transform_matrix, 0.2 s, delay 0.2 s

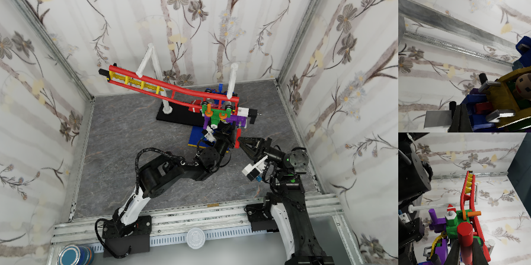R 196 -173 313, 50 86 12, -4 -12 99, 14. L 333 -178 207, 80 -55 25, -1 40 92, 0. Camera -129 -4 961, 50 -3 -86, -10 -99 -2
right matrix: -0.864 -0.039 0.501 0.196 0.502 -0.120 0.857 -0.173 0.027 0.992 0.123 0.313; gripper: 0.014
left matrix: 0.605 -0.005 0.796 0.333 0.730 0.403 -0.552 -0.178 -0.318 0.915 0.248 0.207; gripper: 0.000

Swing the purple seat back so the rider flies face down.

right matrix: -0.864 -0.040 0.501 0.196 0.502 -0.120 0.857 -0.173 0.025 0.992 0.124 0.313; gripper: 0.000
left matrix: 0.590 0.010 0.807 0.333 0.710 0.470 -0.525 -0.178 -0.385 0.883 0.270 0.217
